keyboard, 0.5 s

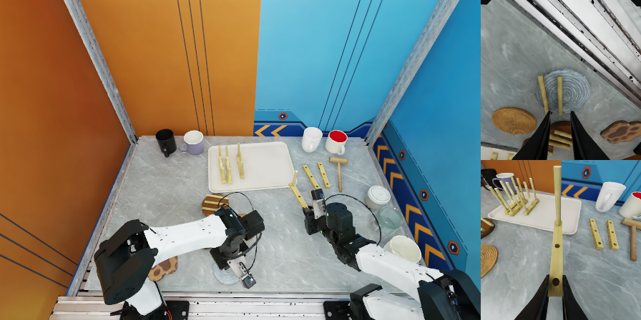R 240 784 435, -28 52 81, 94 -1 34, 18. L -31 814 269, -2 100 -1, -82 -2 -57, 28. Camera 874, 0 76 65, 100 0 0

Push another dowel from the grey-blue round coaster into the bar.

R> x18 L> f14 s1 i1
